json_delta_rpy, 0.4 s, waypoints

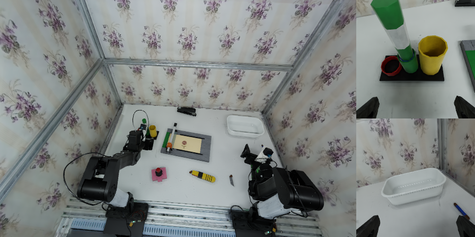R 328 -349 134, 98 -19 -5, -20 -96 -18, 94. L 384 293 84, 82 -3 -57, -10 -99 -9, 94. Camera -127 58 889, 65 4 -76, 7 -100 1

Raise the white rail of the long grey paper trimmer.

{"right": {"position": {"x": 15.2, "y": 34.7, "z": -3.1}, "rotation": {"roll": 3.6, "pitch": 4.1, "yaw": 3.5}}}
